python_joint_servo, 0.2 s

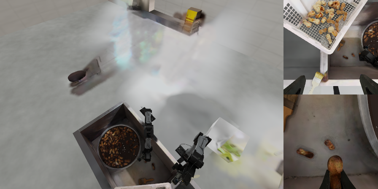R joints 51 157 84 -9 8 52, 289 19 -230, 19 3 -98, -3 -100 -4, 17. L joints 13 77 99 -84 7 11, 275 345 312, 49 -1 -87, 1 -100 2, 92. Camera 532 257 1447, -37 -47 -80, -78 62 0
right.servo_j([0.886, 2.734, 1.473, -0.159, 0.134, 0.908])
right.gripper.move(0.017)
left.servo_j([0.231, 1.336, 1.725, -1.464, 0.121, 0.187])
left.gripper.move(0.092)

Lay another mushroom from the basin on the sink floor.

right.servo_j([0.969, 3.034, 1.815, -0.252, 0.109, 1.121])
right.gripper.move(0.014)
